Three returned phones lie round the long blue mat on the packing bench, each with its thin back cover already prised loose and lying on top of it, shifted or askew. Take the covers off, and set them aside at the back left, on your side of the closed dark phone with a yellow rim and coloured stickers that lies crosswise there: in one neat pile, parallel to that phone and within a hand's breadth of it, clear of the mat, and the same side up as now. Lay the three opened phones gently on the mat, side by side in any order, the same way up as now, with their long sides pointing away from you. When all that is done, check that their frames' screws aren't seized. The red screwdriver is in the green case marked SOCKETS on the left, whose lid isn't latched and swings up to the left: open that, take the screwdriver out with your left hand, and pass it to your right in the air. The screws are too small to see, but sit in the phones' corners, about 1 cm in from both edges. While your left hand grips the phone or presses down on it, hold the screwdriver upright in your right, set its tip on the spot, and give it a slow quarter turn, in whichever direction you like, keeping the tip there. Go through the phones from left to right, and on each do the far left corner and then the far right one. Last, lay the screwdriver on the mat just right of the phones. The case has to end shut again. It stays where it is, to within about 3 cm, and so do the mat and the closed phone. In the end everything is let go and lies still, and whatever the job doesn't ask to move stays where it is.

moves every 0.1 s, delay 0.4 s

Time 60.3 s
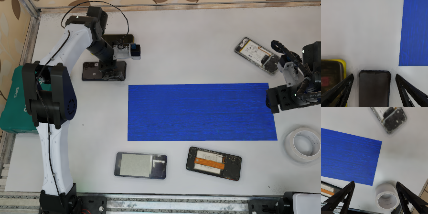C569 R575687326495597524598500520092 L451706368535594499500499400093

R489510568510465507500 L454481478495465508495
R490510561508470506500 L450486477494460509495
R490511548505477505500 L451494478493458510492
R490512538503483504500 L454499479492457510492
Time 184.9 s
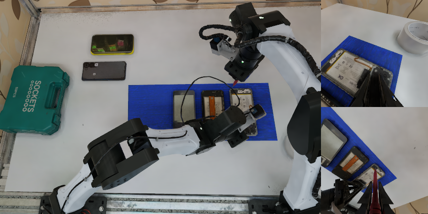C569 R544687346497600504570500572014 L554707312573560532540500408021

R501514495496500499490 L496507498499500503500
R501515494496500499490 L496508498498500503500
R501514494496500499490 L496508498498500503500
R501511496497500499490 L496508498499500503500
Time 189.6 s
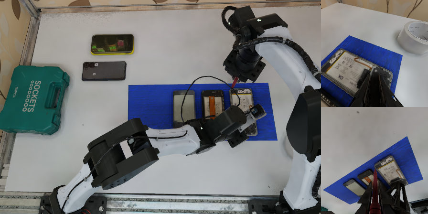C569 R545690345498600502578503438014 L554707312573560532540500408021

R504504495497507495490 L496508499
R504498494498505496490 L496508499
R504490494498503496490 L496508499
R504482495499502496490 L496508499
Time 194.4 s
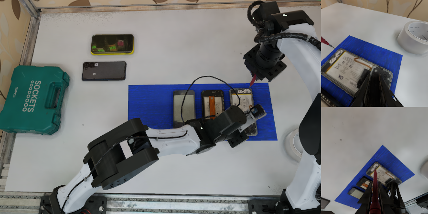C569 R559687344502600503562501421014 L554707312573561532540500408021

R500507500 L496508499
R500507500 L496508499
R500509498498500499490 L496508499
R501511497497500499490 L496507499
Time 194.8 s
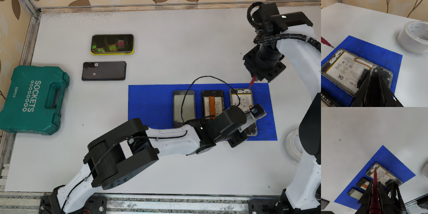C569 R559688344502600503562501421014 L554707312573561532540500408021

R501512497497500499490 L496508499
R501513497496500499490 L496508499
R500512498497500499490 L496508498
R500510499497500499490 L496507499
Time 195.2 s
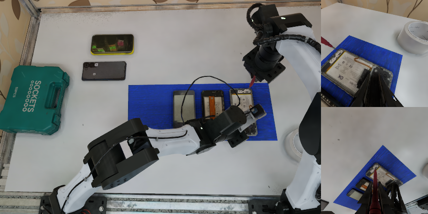C569 R559689344502600503562501421014 L554707312573561532540500408021

R500510499497500499490 L496508498
R500510499497500499490 L496508498
R500510499497500499490 L496508499
R500510499497500499490 L496507499
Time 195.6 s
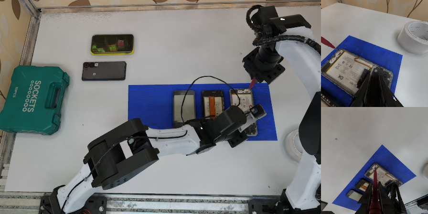C569 R559690344502600502562500421014 L554707312573561532540500408021

R501510499497500499490 L496507498
R501509499497500499490 L496508498
R501509499 L496508499
R501509498 L496508499
R501509498 L496508499
R501509498 L496508498
R501509498 L496507499
R500509498498495499490 L496508499
R500509499498490499490 L496508498
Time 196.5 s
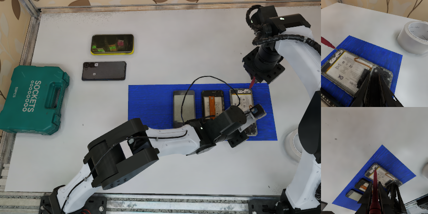C569 R559690344503600501562499421014 L554707312573561532540500408021

R500509499498483500490 L496508498
R501509499498477500490 L496508498
R500509498498473500490 L496507498
R499509498497471500490 L496507498
R500509497497470500490 L496508499
R500509497497469500490 L496507498
R499509497498469501490 L496508498
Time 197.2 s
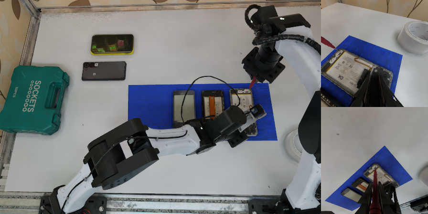C569 R559690344502600501572499431014 L554707312573561532540500408021

R499509497498469501490 L496507499
R499509496497469501490 L496508499
R499509496497470501490 L496508498
R499509496497470501490 L496508498
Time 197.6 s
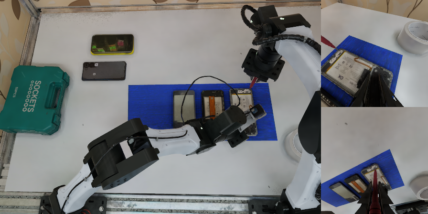C569 R559690344502600502588499453014 L554707312573561532540500408021

R499509496497470502490 L496507499
R499509495497469502490 L496507499
R499509495497469502490 L496508499
R499509495497469502490 L496507498
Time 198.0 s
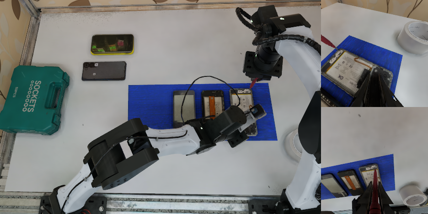C569 R559690344502600502598498479014 L554707312573561532540500408021

R500509495497470502490 L496508499
R500509495497470502490 L496508498
R499509494497470502490 L496508498
R499509494497470502490 L496507499
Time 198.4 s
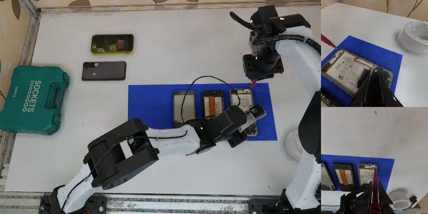C569 R558690345502600502600498508014 L554707312573561532540500408021

R499509494497469502490 L496507499
R499509494497470502490 L496508498
R499509494496471503490 L496508499
R499509494496476503490 L496508499
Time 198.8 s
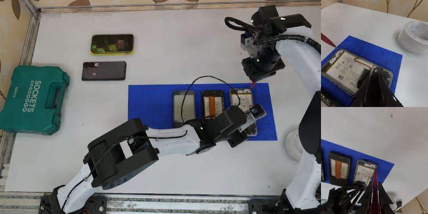C569 R558690345501600502594498535014 L554707312573561532540500408021

R499509494496479503490 L496508498
R499509495497485502490 L496508499
R499509495497489502490 L496507499
R499509495497493502490 L496508499
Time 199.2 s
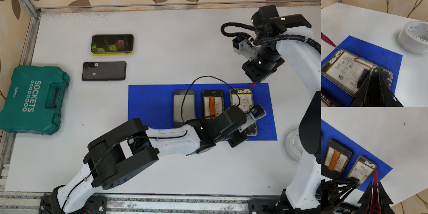C569 R558690345501600502581498559014 L554707312573561532540500408021

R499509495497496502490 L496508499
R499509495497497502490 L496507499
R499509495497498502490 L496508498
R499509494496499502490 L496508499
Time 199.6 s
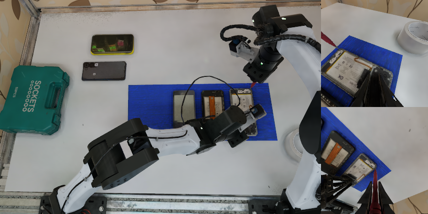C569 R558690345500600502572498570014 L554707312573561532540500408021

R499509494496499502490 L496508499
R499509494496500502490 L496508499
R498509495497500502490 L496508498
R499509495497500502490 L496508499
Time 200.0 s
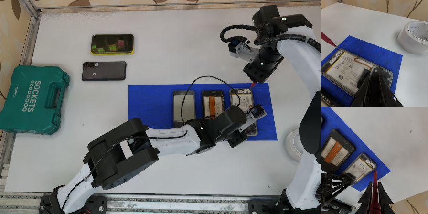C569 R558690345500600502570498572014 L554707312573560532540500408021

R499509495497500502490 L496508499
R499509495497500502490 L496508498
R499509494496500502490 L496508498
R499509494496500502490 L496508499
R499503491495500502490 L494504497498500504500
R499497489494500502490 L492500496497500505500
R499490492495500502490 L491488496498500505500
R498482494497500502490 L490476495498500505500
R498475499504505504490 L487464494498500504500
R498469504511510507490 L489452495
R501463504519516509490 L490441495
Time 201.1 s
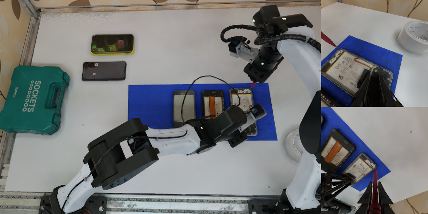C569 R558690345500600502570499572014 L554707312573561532540500408021

R504457501525521511490 L493432496503500494500
R507455501529523512490 L496421497505500490500
R507456506532524513490 L500410500507500486500
R508463510533524513490 L502405500509500483500
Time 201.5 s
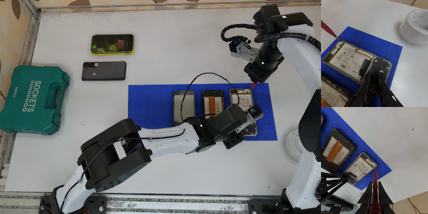C569 R559690344499600501572500569014 L548707310564572528540500409021

R509469512533524513490 L500405499509501481500
R509472514533524512490 L496416497509501482500
R509471516534524512490 L492426495509501483500
R509472518536524512490 L490434494509501483500
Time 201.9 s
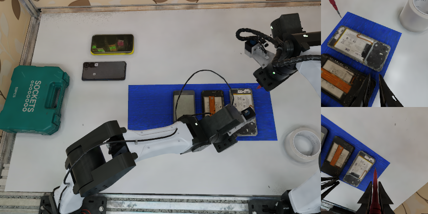C569 R563684339495598520585494552014 L539703306555580524541499409021

R510472519537525511490 L490438494509501483500
R509477517536525511490 L492438495509501483500
R508479516535525510490 L494438496509501482500
R504482515532521509490 L496438497510501481500
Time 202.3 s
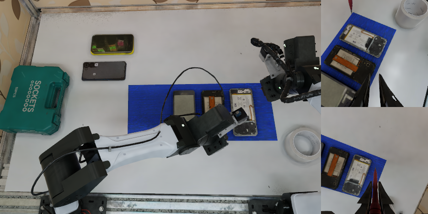C569 R566685335495591541595492530014 L529696302553581524541499409021

R501482515529518508490 L497441497510501481500
R497480516525513507490 L505442501510501480500
R496478516523510506490 L512443505511501479500
R497479515518507505490 L520444508511501479500
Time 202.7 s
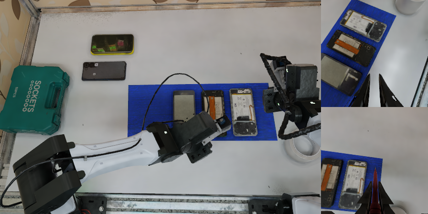C569 R569691332501582558600494506014 L517695296550584522541500409021

R498482513514505503490 L524444510511501479500
R500500500500500500490 L500500500500500500500
R500500500
L503496501
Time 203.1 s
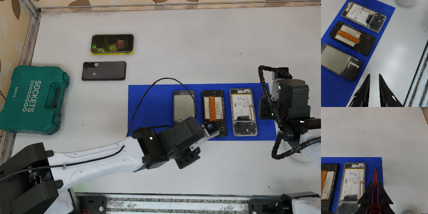C569 R569696330505575566600497495014 L509695293548585521541500409021

L515478507505500490500
L526463512508500484500
L531460515509501482500
L531459515509501482500
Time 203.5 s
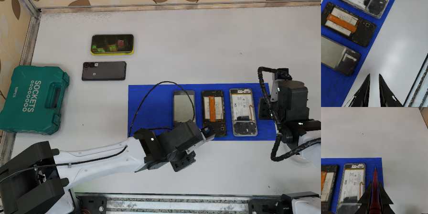C569 R569696331506574567600497494014 L504702291538591517541499409021

L531460515509501482500
L530462514509501483500
L527469512508501485500
L520481509505501490500
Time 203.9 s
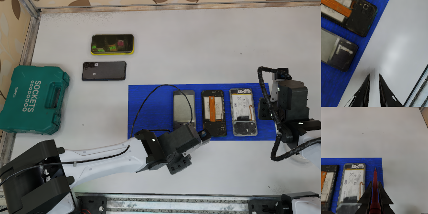C569 R569696331506574567600497494014 L501705289534593515542499409021

L511492505503500494500
L506498502501501497500
L503500501
L500502500
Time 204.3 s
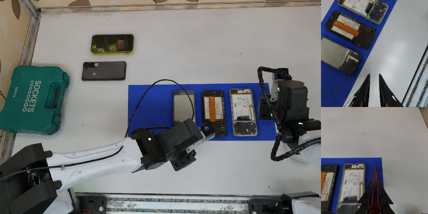C569 R569696331506574567600497495014 L507696292545587520542499409021

L498503499
L498503499
L498503499
L498503499
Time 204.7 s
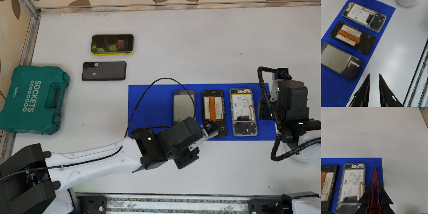C569 R569696331506574567600497495014 L509694293549584522541499409021

R499499500502500501506 L498503499
R498499501504501501500 L498503499
R498502499506501502500 L498503498
R498504497507501502500 L498503498
R498507497507502503500 L498503498
R498508497507503503500 L498503498
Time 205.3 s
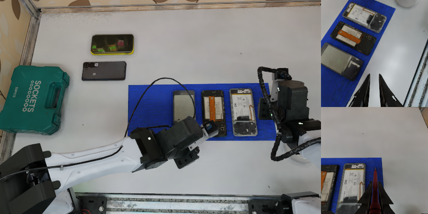C569 R569696331506574567600497495014 L509694293549584522541500409021

R498511497506503503500 L498503498
R497510499506502503500 L498503499
R497508500505502503500 L498503499
R497503501505502503500 L498503499
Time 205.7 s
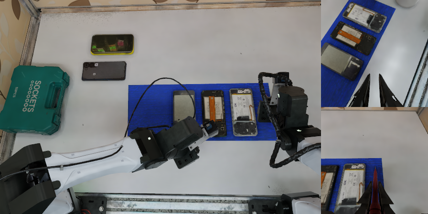C569 R569698330506570572600498494014 L509694293549584522541500409021

R497501501504501502500 L498503499
R497499502504501502500 L498503499
R497500501503501502500 L499502500
R497499500502501502500
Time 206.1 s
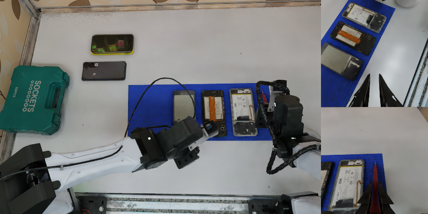C569 R569704328507568573600499492014 L509694293549584522541499409021

R498499500
R498498500
R498497500
R498496501501500502514
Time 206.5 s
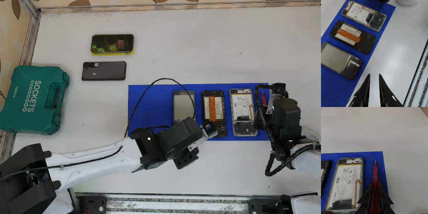C569 R569706327507568573600499491014 L509695293549585521541499409021

R498496501501500502509
R497495502502500502505
R496490505504500502500
R497488507505500502500
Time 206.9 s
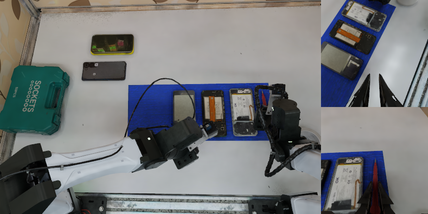C569 R569707327507568573600499491016 L509695293549585521541499409021

R497488507505500502500
R497489506504500501500
R498491505504500501500
R499494504
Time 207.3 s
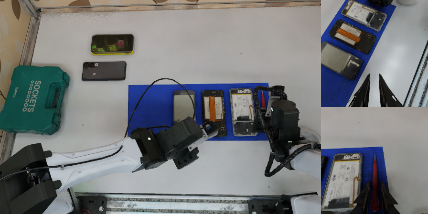C569 R569709325507570571600499491024 L509695293548585521541499409021

R500496504
R500497503
R500497503
R500498503
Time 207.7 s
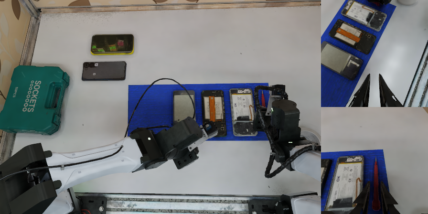C569 R568707326506568573600500491024 L509695293548585521541499409021

R500499502
hold
hold
hold
